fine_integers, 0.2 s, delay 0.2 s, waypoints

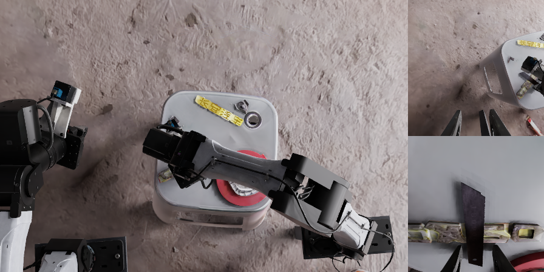R 185 31 14, -1 -2 -100, 42 -91 1, 38. L 258 256 232, 50 -23 -84, -42 -91 0, 34. Camera 60 21 1065, 19 -2 -98, -8 -100 0
18468,3073,1377,30548,6748,-253,3754,25752,25580,23173,28341,-6208,8472,3421

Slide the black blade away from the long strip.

18496,3168,1213,30559,6812,-90,3696,25747,25511,23280,28340,-6184,8452,3585
